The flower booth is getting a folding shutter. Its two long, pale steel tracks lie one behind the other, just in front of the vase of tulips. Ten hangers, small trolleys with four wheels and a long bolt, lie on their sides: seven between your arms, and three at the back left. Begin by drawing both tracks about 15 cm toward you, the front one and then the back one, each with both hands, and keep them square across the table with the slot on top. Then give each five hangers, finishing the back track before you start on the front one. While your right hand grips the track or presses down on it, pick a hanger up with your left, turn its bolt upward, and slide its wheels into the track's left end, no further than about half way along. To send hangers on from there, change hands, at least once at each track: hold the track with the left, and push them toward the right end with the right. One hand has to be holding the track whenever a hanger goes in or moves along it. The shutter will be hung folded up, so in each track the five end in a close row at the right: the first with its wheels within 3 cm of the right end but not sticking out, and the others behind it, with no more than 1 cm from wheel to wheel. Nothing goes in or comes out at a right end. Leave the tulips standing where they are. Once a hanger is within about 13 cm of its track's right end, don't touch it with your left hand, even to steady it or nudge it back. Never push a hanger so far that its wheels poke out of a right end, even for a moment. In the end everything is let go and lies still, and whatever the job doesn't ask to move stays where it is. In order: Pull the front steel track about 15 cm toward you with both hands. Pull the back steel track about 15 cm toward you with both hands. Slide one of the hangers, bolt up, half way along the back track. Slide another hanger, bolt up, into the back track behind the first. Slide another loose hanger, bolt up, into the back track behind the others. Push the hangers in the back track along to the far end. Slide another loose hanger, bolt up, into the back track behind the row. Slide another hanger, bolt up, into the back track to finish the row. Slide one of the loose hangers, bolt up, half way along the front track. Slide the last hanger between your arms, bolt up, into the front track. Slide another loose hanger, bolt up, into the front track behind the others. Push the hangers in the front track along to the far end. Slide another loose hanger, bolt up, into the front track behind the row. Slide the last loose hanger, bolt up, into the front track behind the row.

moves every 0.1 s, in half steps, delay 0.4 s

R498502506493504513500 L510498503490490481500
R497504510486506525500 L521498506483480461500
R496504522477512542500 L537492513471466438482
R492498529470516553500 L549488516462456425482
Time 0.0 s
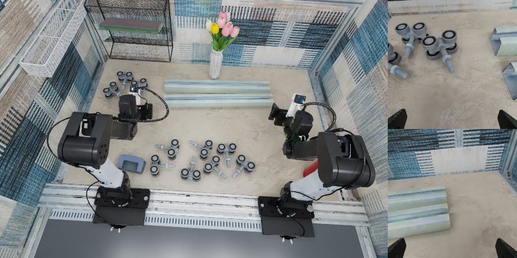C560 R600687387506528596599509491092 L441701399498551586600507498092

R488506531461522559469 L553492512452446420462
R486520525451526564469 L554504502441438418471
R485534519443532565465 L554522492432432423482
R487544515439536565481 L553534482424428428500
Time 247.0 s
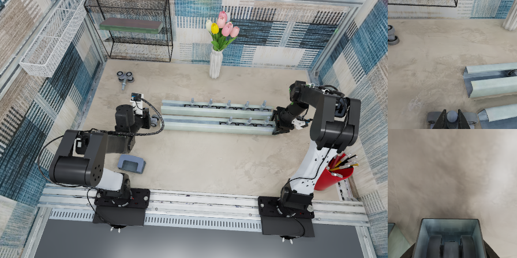C560 R592712375472596504495502400055 L452697388523543587597492478011

R500510500 L511520507494490500490
R498510500 L499518510496478502490
R498508500 L494516506496470502490
R498508500 L498514498496462502490
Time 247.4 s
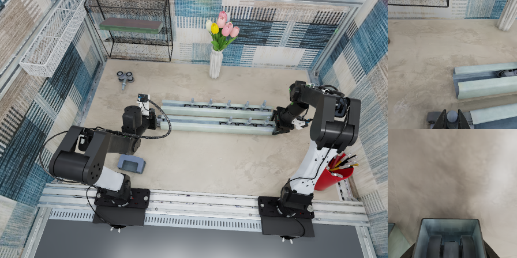C560 R592712375472596504495502400055 L458697388524543587597492477011

R500508500 L499514492496458500490
R500510500 L509514491496464500490
R500508500 L509518491494470502490
R498508500 L511518493494478504490
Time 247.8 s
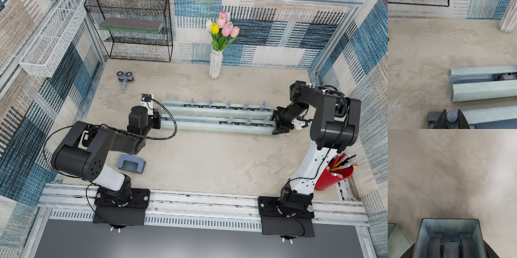C560 R592712375471596504493502400055 L461698389518543588598492484011

R498508500 L516518495494484506490
R500508500 L523516492494490506490
R500510500 L527510490496492506490
R500508500 L533508487494498506490
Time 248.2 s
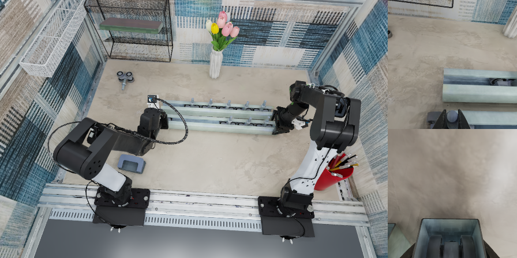C560 R592712375471596504493502400055 L467697388510543590599490494011

R498508500 L533506487496500506490
R500510500 L519506490496498504490
R500508500 L510506493
R500508500 L504506496
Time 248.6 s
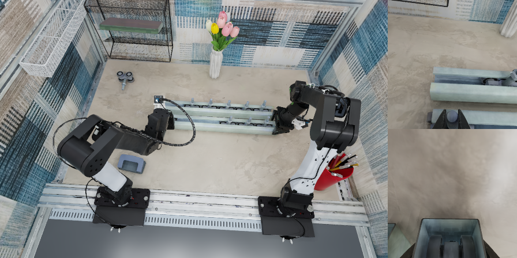C560 R592712375471596504493502400055 L472697387509543590599491495011

R500508500 L504506496
R500508500 L504506496
R500508500 L504506496
R500508500 L502506498
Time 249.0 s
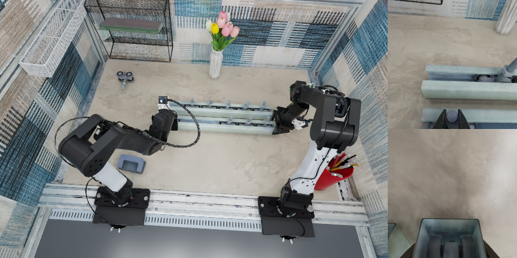C560 R592712375471596504494502400055 L475697386509544589600492494011

R500508500 L502506498
R500508500 L500506498
R500508500 L498506498
R500508500 L496506498
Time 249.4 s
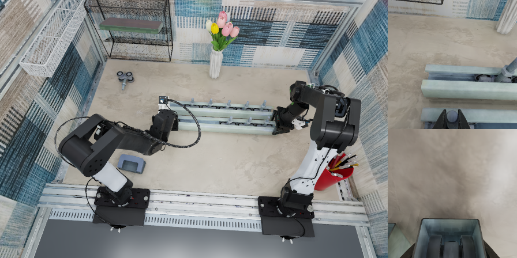C560 R592712375471596504494502400055 L476697386508544589600493495011

R500508500 L496506498
R500508500 L516500499500498500490
R500508500 L536496499500498496490
R500508500 L568494499
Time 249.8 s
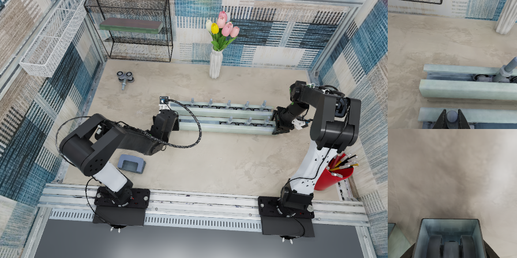C560 R592712375471596504494502400055 L476697386508544589600492495011

R500508500 L588492497502496494490
R500508500 L602492496502496494490
R500510500 L606492496501494492490
R500508500 L602494496502494494490
R500508500 L598492496502492496490
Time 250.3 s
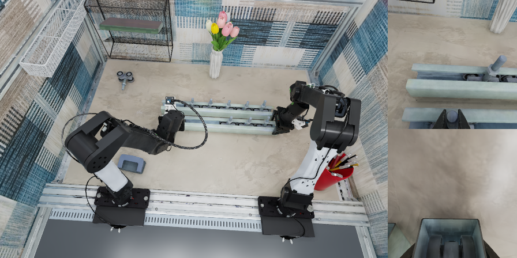C560 R592712375471596504494502400055 L484697385509545589600492494011

R500508500 L590494497502492498490
R500508500 L582496498500490500490
R500508500 L556498500500490500490
R502508500 L534500499500490504490
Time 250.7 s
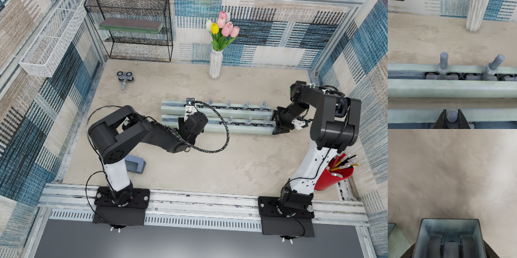C560 R592712375471596504494502400055 L504697384512544589599490491011

R502508500 L504502502500490506490
R502508500 L500502502498494506490
R500508500 L498502500
R500508500 L496502500
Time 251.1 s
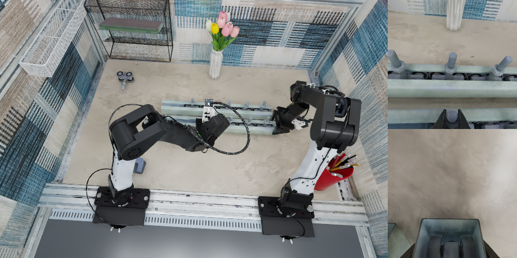C560 R592712375471596504494502400055 L519697383512544589599490492011

R502508500 L496504500
R502508500 L496502500
R502508500 L496502500
R500508500 L496502500
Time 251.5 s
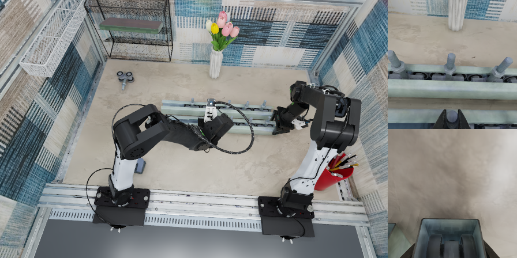C560 R592712375471596504494502400055 L520697384509545589600492494011

R500508500 L496502500
R500508500 L496502500
R502508500
R502508500
